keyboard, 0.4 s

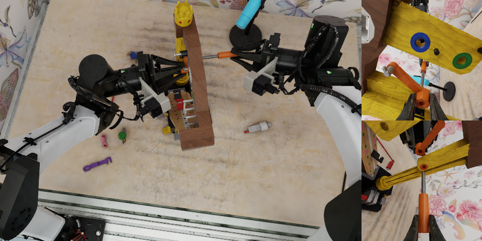R 128 530 301, -93 21 29, -6 -89 45, 14. L -4 526 259, 98 -4 20, 11 92 -37, 19. Camera 764, -1 97 25, 100 1 0

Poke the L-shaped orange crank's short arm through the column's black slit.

R> x14 L> d2 f1 s2 x19
